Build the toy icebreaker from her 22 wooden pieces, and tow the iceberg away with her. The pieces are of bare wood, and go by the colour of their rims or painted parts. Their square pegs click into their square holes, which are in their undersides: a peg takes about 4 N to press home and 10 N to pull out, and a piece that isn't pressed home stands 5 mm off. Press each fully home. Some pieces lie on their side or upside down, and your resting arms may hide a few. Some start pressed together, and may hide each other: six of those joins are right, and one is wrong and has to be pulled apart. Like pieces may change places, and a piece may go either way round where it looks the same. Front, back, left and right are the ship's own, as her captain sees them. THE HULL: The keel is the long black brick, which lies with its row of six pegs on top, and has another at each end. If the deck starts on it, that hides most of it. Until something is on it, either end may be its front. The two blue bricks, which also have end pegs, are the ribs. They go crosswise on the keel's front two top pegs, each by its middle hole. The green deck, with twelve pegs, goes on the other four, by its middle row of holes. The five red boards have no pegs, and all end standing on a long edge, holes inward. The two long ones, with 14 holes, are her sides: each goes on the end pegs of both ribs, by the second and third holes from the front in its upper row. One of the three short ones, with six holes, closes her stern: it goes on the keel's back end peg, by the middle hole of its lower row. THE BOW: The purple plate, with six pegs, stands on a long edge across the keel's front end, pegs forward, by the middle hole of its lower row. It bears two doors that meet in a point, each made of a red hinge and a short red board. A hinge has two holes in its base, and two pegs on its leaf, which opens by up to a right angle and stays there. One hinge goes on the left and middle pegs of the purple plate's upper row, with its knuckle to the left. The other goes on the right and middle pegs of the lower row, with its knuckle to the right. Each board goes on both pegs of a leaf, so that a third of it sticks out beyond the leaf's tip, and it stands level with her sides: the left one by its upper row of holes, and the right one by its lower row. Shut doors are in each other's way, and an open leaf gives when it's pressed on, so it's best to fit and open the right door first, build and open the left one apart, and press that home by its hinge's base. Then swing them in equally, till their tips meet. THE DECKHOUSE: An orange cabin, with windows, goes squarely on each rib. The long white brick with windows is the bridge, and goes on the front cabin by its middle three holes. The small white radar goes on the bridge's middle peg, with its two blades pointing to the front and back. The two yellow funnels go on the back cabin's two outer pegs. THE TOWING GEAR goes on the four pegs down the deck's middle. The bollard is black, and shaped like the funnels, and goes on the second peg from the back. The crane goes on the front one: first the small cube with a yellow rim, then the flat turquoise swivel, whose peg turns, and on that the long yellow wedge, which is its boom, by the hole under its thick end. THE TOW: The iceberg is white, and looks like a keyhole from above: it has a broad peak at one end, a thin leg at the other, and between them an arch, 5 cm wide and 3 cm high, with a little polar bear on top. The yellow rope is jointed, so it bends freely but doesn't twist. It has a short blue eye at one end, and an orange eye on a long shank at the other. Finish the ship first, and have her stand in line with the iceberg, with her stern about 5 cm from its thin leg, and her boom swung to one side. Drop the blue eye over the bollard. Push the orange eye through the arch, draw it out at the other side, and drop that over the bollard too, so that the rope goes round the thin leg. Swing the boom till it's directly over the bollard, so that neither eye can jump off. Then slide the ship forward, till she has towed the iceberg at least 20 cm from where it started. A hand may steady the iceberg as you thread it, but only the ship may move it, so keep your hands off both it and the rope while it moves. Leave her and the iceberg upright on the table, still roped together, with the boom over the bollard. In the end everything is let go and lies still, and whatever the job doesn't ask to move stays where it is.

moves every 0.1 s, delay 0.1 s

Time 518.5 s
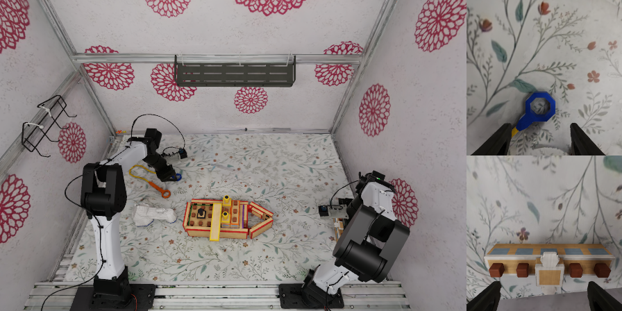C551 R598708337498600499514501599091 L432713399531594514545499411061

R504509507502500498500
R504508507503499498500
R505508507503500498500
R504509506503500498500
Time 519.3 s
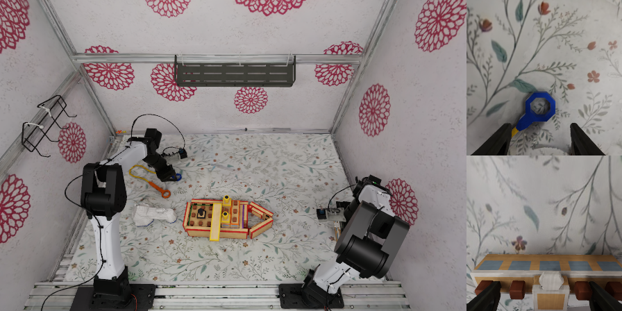C551 R598713337498600499514501599091 L432713399531594514545499411061

R504499505
R504499505
R503499504
R503499503
R502499502
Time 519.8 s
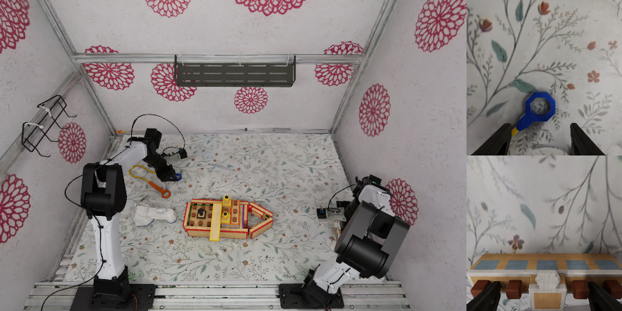C551 R599713338499600501514500599091 L432713399531594514545499411061

R502499502
hold
R501499501500500499460
R501499501500500499460
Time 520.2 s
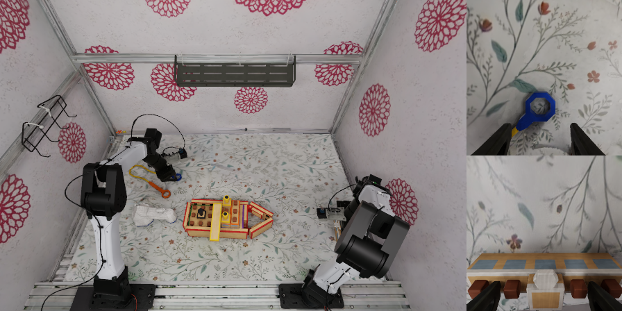C551 R599713338500600501514499599077 L432713399531594514545499411061

R501499500500500499460
R500499500500500500460
R500499501500500500460
hold
